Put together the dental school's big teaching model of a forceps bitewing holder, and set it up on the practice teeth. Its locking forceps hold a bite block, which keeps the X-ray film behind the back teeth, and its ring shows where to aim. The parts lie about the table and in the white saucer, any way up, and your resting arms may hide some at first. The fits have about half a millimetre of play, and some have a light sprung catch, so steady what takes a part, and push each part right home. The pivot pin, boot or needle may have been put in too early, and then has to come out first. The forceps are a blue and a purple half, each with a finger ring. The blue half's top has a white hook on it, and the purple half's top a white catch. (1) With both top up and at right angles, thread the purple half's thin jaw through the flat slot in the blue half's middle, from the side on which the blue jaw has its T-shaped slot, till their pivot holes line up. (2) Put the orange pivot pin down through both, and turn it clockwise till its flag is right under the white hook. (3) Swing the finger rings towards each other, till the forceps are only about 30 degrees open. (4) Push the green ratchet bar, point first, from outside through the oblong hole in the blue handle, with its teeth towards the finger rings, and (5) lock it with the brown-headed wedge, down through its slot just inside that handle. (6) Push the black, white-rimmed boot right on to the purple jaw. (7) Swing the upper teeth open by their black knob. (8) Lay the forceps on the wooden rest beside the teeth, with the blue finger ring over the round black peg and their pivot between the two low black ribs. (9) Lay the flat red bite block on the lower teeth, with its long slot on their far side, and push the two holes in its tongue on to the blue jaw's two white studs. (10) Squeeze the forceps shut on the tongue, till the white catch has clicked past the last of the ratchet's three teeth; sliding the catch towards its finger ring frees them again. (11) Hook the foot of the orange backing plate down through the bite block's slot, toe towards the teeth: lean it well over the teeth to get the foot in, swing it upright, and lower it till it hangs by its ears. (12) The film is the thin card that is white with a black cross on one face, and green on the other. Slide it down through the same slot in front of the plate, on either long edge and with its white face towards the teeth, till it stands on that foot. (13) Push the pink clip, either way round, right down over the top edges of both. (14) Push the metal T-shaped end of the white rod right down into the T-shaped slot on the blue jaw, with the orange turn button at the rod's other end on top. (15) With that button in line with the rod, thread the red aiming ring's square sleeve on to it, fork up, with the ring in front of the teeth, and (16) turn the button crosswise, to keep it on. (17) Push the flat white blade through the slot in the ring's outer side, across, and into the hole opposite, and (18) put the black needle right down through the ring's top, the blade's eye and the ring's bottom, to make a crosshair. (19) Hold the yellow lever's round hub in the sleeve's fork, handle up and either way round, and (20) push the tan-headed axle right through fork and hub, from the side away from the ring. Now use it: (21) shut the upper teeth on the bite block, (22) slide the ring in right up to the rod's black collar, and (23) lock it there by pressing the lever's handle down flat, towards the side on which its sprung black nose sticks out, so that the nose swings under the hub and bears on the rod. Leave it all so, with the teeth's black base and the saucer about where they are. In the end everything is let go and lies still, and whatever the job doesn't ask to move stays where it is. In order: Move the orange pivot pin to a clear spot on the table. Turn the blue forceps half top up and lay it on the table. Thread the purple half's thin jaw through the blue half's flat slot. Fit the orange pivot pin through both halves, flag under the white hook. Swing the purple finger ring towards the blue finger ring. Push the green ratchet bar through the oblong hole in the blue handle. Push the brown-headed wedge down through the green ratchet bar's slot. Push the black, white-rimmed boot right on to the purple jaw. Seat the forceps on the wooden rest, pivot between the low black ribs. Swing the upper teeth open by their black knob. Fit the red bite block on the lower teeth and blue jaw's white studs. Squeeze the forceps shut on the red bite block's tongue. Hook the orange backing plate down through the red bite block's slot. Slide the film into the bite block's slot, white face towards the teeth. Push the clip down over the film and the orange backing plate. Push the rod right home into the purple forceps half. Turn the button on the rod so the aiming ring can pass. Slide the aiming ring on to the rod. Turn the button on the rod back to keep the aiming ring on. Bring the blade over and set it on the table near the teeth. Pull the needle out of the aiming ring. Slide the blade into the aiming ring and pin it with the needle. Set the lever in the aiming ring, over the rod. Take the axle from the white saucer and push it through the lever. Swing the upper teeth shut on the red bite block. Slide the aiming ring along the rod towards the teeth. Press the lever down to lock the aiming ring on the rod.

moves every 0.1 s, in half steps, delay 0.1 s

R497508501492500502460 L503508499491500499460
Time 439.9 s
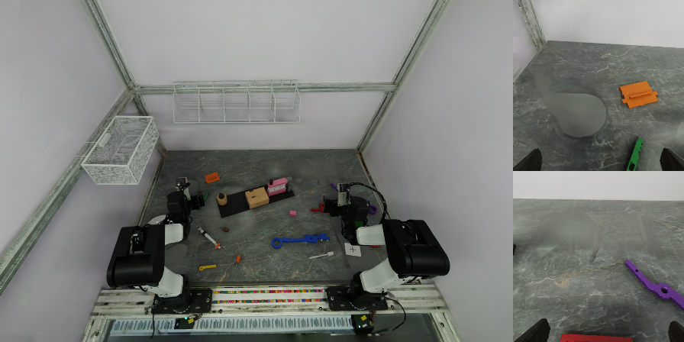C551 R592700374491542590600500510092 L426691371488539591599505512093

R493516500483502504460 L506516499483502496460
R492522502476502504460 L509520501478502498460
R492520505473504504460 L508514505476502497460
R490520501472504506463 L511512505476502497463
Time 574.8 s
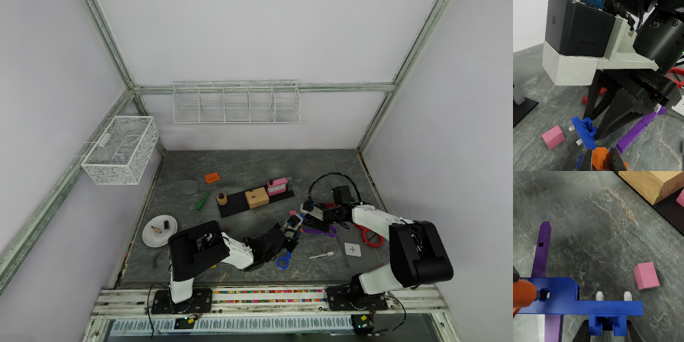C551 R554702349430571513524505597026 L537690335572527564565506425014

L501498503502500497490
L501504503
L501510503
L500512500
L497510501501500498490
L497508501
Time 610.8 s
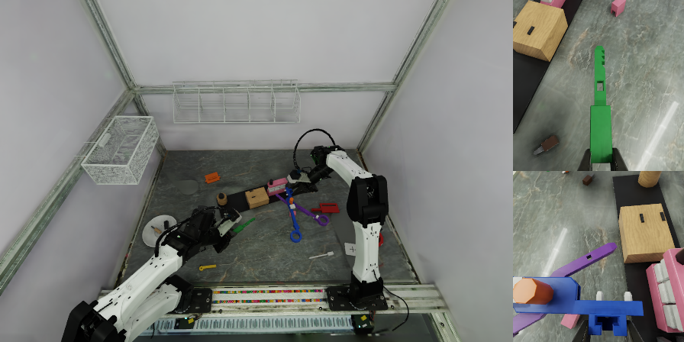C551 R541689378432569476471505595026 L477686327557572540555502417015

L555498485505510496490
L556496491505506496490
L562490492506508494490
L580490487508512495490
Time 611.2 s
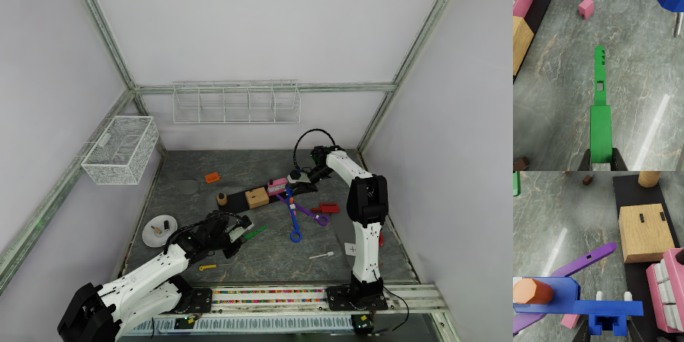C551 R541689378432569476471505595026 L486689322560574532546501411015

L563480498510508492490
L561474513511502490490
L558472521509500489490
L560476522508500491490
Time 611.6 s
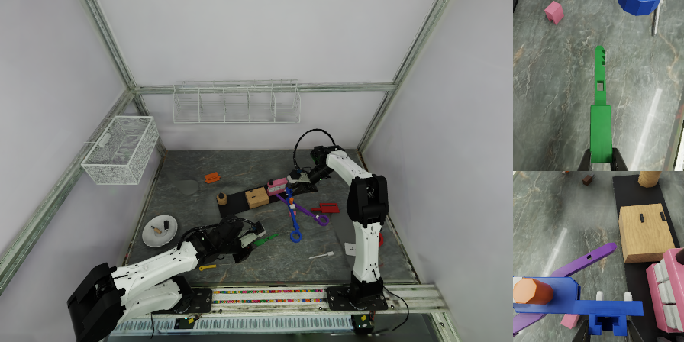C551 R541689378432569476471505595026 L496690320561574527539501408015

L555476518508500491490
L541476517509498489490
L536476521508496491490
L531476522508496491490
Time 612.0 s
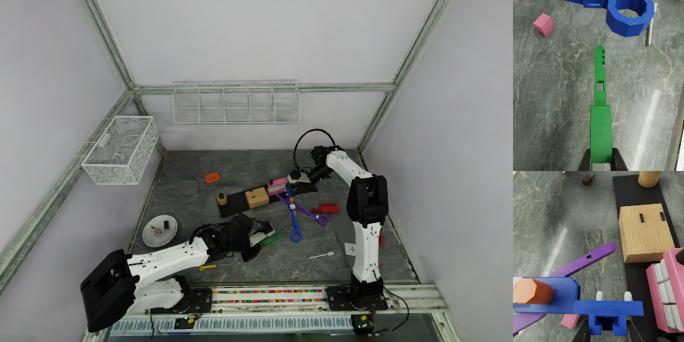C551 R541689378432569476471505595026 L502690320562574525537501407015

L530478524507496493490
L528478523507496493490
L524478518507496493490
L524480518507496493490
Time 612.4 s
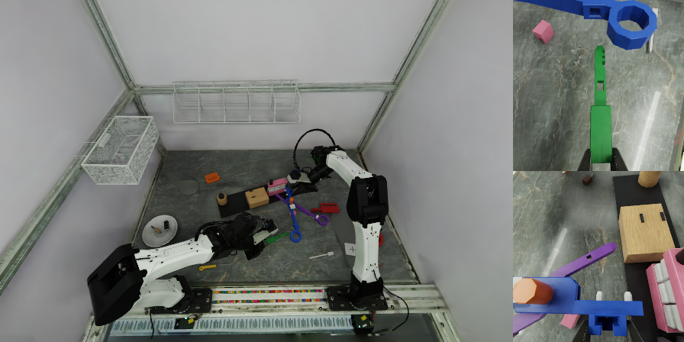C551 R541689378432569476471505595026 L505690322562574525537501407015

L524480518507496493490
L522480517507496493490
L518480516507496493490
L515478514507496493490
